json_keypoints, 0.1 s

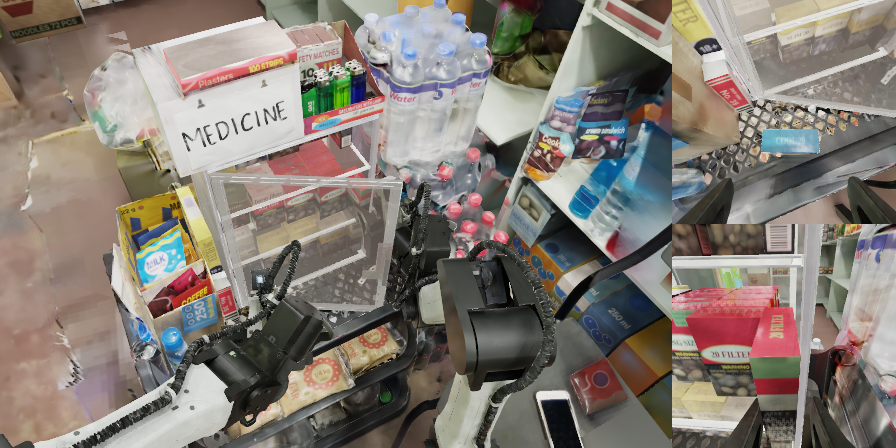R 439 -251 160, 97 22 -7, 22 -98 -1, 33. L 263 -26 131, 71 -12 -70, -18 -98 -2, 80. Camera -127 -4 855, 60 -20 -77, -30 -95 1
{"right": {"points": [322.3, -277.8, 168.4, 433.2, -225.5, 159.9, 444.8, -277.4, 159.5]}, "left": {"points": [178.7, -11.3, 214.8, 254.3, -74.8, 130.3, 272.5, 23.3, 131.8]}}

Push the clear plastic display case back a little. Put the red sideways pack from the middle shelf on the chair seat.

{"right": {"points": [317.3, -284.8, 171.3, 429.7, -236.0, 163.0, 439.8, -287.2, 162.6]}, "left": {"points": [178.7, -11.3, 214.8, 254.2, -74.8, 130.2, 272.5, 23.3, 131.8]}}
